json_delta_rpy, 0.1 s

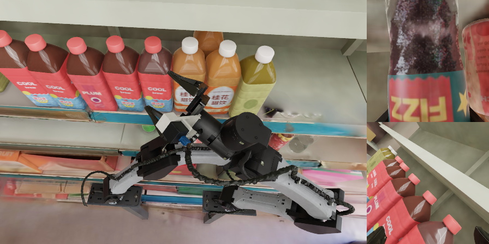R 122 14 873, 48 82 30, 45 -53 72, 91. L 256 -194 447, 87 10 -49, -8 100 5, 62. Camera -146 -45 1236, 49 2 -87, 6 -100 1

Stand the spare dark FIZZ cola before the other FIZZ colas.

{"right": {"grip": 0.97}, "left": {"position": {"x": -0.6, "y": -0.7, "z": 1.0}, "rotation": {"roll": 0.2, "pitch": -0.3, "yaw": -0.4}, "grip": 0.23}}
